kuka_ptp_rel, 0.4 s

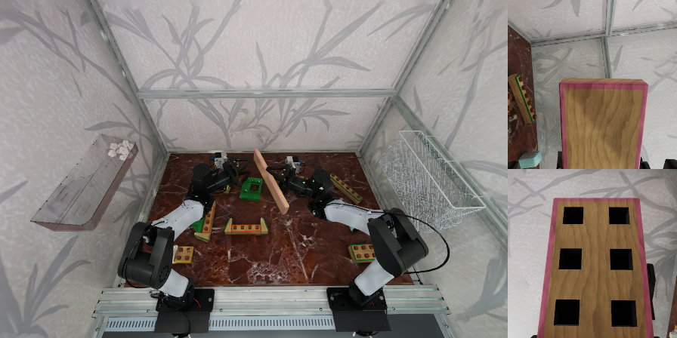R joints 27 95 51 51 -41 89, 361 2 283, 37 92 10, 13 5 -99, 63. L joints -15 89 50 39 43 -84, 396 80 285, 53 -85 1, -11 -6 99, 83. Camera -116 56 886, 64 0 -77, -1 -100 -1

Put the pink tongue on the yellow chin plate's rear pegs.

R: PTP_REL {A1 0.09, A2 -0.12, A3 0.04, A4 -0.17, A5 0.10, A6 -0.01}
R: GRIP(21.7)
L: PTP_REL {A1 0.05, A2 -0.03, A3 0.14, A4 0.08, A5 -0.05, A6 0.03}
L: GRIP(83.9)
